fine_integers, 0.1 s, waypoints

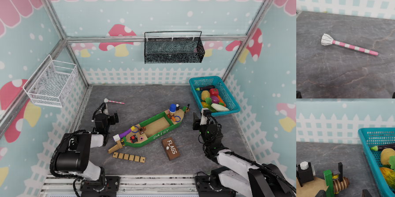R 333 -246 178, 99 7 -12, 8 -100 1, 37. L 392 310 100, 92 7 -38, 10 -99 4, 93. Camera -118 47 886, 63 0 -78, 0 -100 0
33347,-24557,17849,-23125,-947,-20571,3747,39244,31040,10041,-25859,-1576,-17402,9300

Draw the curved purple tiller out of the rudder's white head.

30348,-19556,17849,-22502,792,-18762,3762,39246,31040,10048,-25856,-1577,-17406,9300
